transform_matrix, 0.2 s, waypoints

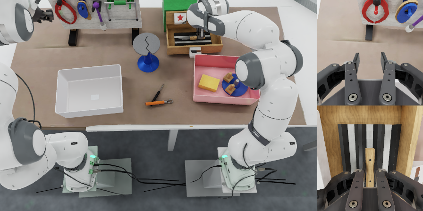R 651 -229 66, -2 -1 -100, -100 -5 2, 16. L 527 482 343, 49 4 -87, 8 -100 0, 44. Camera -192 -12 1110, 38 1 -92, 0 -100 -1
right matrix: 0.051 -0.998 -0.021 0.651 -0.999 -0.051 -0.010 -0.229 0.009 0.022 -1.000 0.066; gripper: 0.016
left matrix: 0.866 0.081 0.493 0.527 0.070 -0.997 0.041 0.482 0.495 -0.001 -0.869 0.343; gripper: 0.044

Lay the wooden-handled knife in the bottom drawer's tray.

right matrix: 0.044 -0.999 -0.001 0.652 -0.999 -0.044 0.000 -0.224 0.000 0.001 -1.000 0.067; gripper: 0.000
left matrix: 0.866 0.079 0.494 0.527 0.070 -0.997 0.037 0.482 0.495 0.003 -0.869 0.343
